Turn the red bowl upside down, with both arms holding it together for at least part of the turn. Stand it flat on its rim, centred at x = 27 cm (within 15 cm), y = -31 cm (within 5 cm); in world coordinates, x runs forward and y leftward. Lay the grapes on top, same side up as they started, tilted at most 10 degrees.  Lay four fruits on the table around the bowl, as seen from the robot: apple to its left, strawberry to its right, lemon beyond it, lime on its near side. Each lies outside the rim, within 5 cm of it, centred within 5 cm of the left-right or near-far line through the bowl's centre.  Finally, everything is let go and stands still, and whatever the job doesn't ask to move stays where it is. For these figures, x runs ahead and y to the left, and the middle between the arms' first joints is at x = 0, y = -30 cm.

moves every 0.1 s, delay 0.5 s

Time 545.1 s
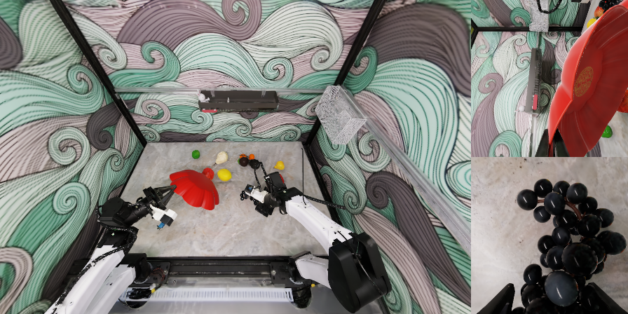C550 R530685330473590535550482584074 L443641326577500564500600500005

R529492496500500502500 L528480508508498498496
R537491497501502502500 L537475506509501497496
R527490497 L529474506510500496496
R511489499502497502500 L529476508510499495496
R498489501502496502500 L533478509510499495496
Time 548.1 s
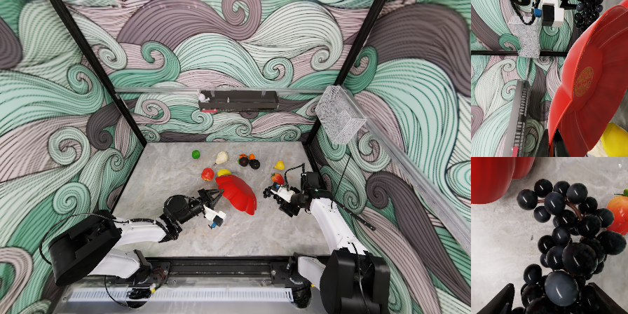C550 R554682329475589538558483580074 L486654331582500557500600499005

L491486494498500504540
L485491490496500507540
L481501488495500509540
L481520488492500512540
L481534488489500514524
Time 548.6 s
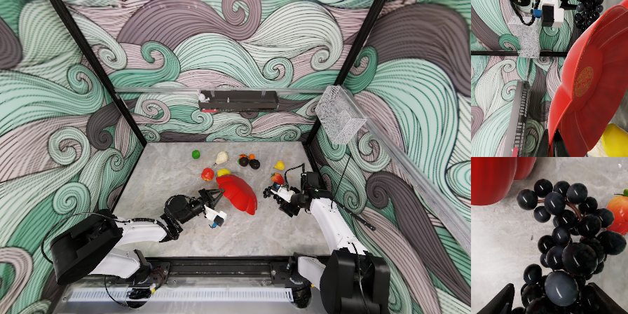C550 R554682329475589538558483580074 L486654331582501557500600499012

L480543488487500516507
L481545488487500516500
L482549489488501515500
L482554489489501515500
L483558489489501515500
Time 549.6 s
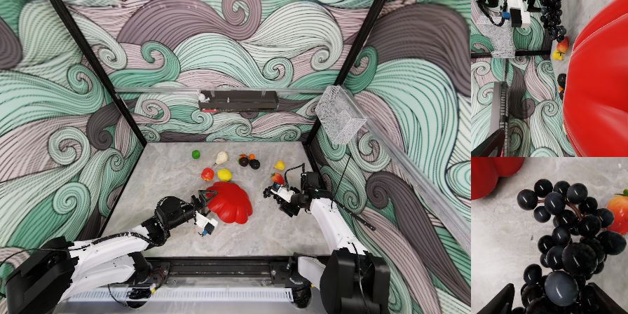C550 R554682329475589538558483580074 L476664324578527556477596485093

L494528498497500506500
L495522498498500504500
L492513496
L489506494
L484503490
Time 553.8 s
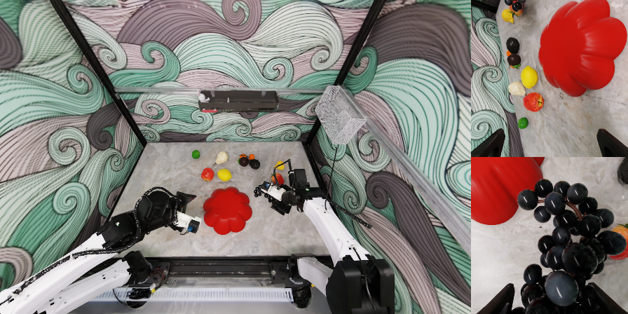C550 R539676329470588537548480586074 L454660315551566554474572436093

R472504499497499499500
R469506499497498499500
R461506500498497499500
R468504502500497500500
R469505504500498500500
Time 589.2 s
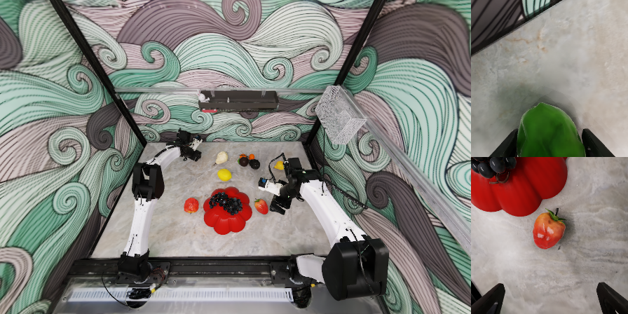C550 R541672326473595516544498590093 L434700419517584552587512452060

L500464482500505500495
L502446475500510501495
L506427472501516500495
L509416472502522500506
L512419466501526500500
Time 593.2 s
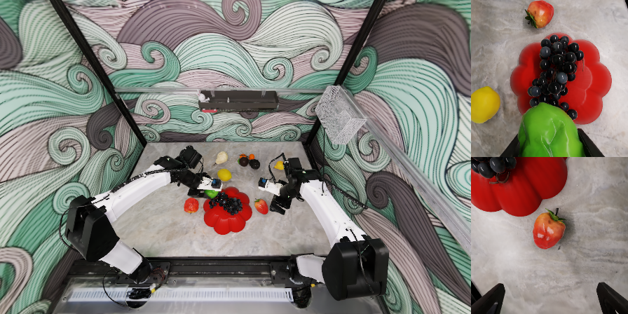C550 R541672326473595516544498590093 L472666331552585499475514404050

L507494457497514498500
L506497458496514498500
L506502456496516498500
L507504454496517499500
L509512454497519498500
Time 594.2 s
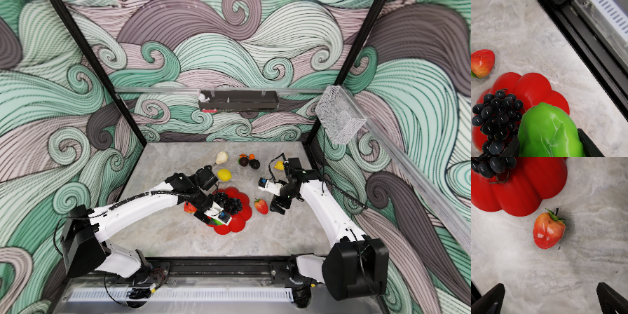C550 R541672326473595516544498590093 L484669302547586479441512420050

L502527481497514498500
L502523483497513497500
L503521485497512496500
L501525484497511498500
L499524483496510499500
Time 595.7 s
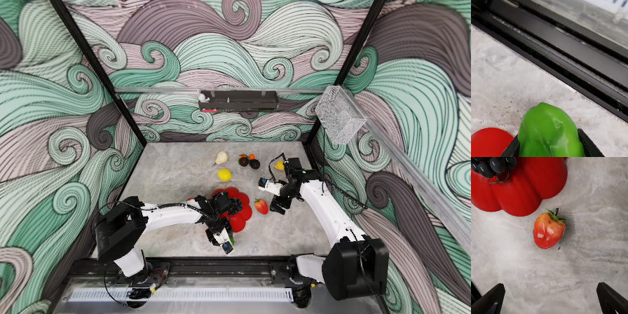C550 R541672326473595516544498590093 L489697289537586465417514446050

L493501488495503501500
L493501488495502501500
L493501488495502501500
L493501489495502501500
L494501491496502501500
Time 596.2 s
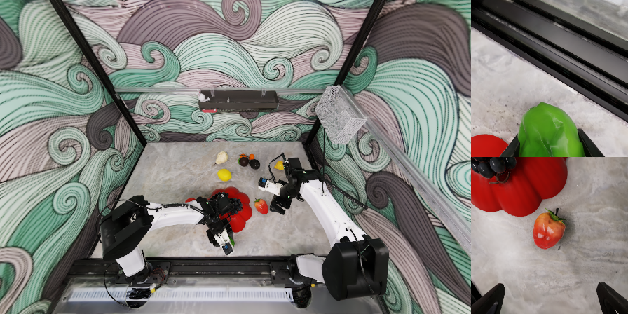C550 R541672326473595516544498590093 L490700289538586464416515448050

L495500494497501502500
L495501496
L496501498
L498501500
hold
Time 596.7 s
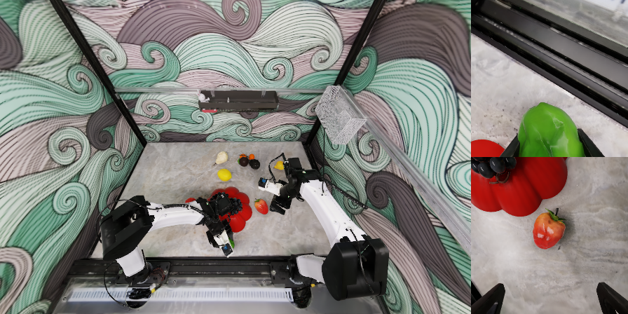C550 R541672326473595516544498590093 L489700287538584461415515449050

hold
hold
hold
hold
L501500502501500500527
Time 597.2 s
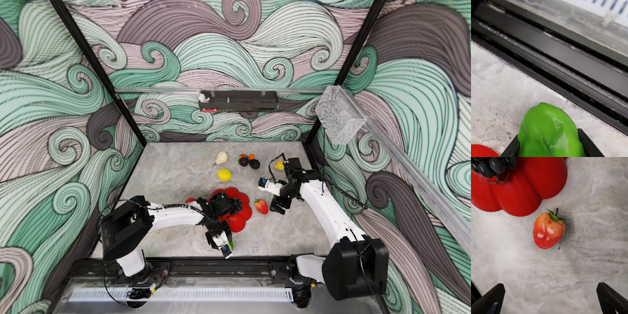C550 R541672326473595516544498590093 L488700286536584459415512449050

L501500502501500500527
L501499502501500499515
L502498502
L498491506
L495483510
L489470510
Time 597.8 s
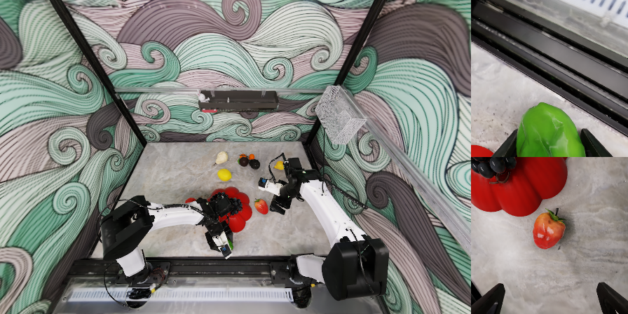C550 R541672326473595516544498590093 L488700286536584459415511449075

L487457511
L484445504502500497500
L481441494
L477440481
L474440473
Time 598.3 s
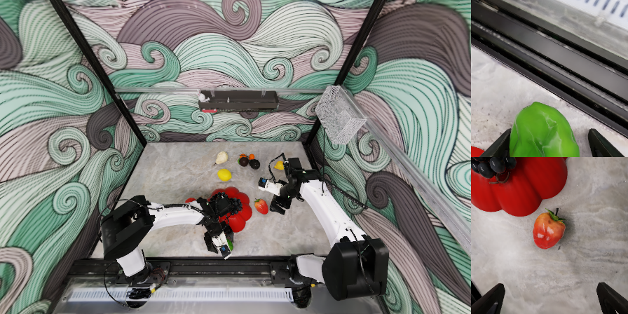C550 R541672326473595516544498590093 L486700286534584458414509450075

L481457479
L489474487
L495490494498498502500
L497495497
L500495499
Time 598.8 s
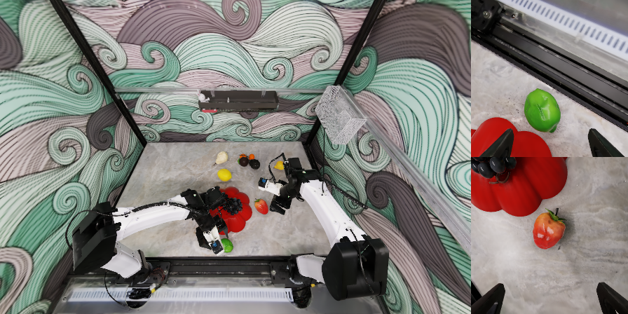C550 R541672326473595516544498590093 L480679285537584460414514450075

L501494500
L501494500
L502495500
L501495500
L501496500
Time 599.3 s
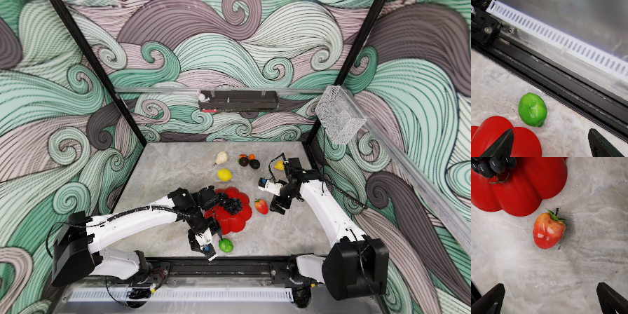C550 R541672326473595516544498590093 L477674281535584459414512450075

L501497501
L501498501
hold
hold
hold
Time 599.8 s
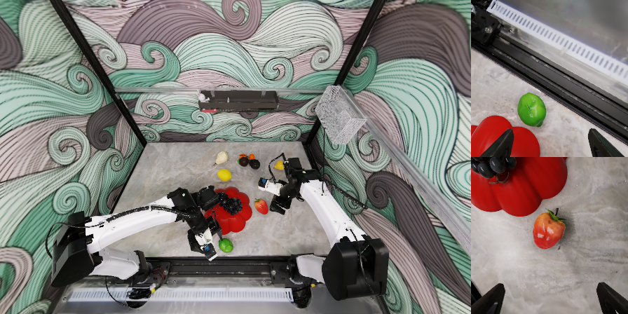C550 R541672326473595516544498590093 L477673281536584459415511449075

hold
hold
hold
hold
hold
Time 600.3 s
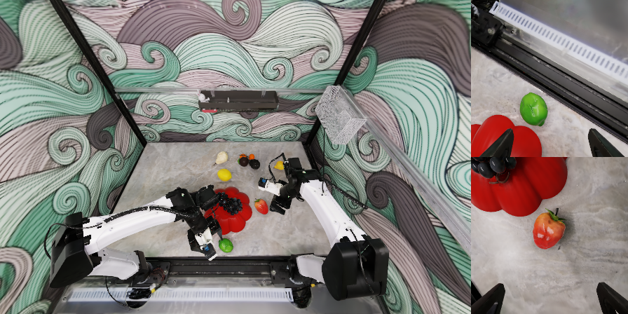C550 R541672326473595516544498590093 L477673281536584460415512449075

hold
hold
hold
hold
hold
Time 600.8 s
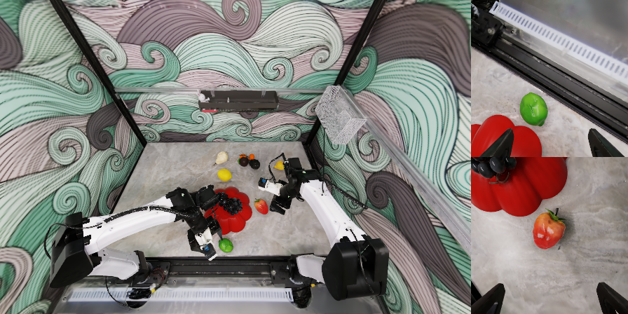C550 R541672326473595516544498590093 L477673281536584460415512449075

hold
hold
hold
hold
hold
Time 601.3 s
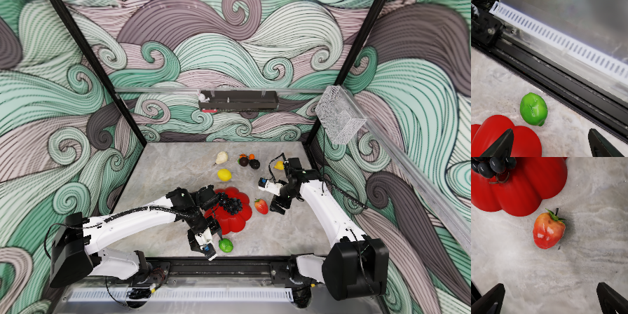C550 R541672326473595516544498590093 L477673281536584460415512449075

done
